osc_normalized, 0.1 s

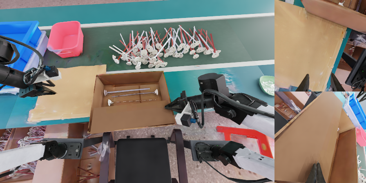R 201 -136 163, -4 84 -54, 67 42 61, 0. L 265 382 215, 9 -24 -97, -93 -37 1, 35. Camera 96 1 613, 37 1 -93, 1 -100 -1

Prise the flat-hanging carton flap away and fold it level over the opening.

[0.002, -0.003, -0.002, -0.003, 0.006, -0.003, 1.00, 0.000, 0.000, 0.000, 0.000, 0.000, 0.000, 0.21]
